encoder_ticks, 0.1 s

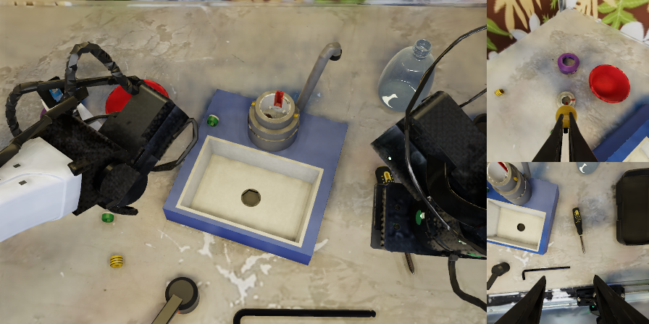R joints 39 67 69 -77 14 43, 198 -189 198, 34 -3 -94, -9 -100 0, 65. L joints -36 91 61 -43 -44 -68, 332 212 119, 57 44 -70, 62 -79 0, 8. Camera 4 0 696, 48 0 -88, 0 -100 0
2497,2812,2836,1176,2209,2536,65,1639,3087,2744,1554,1548,1273,8

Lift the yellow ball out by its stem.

2497,2812,2836,1176,2209,2536,66,1669,3096,2734,1597,1560,1314,0
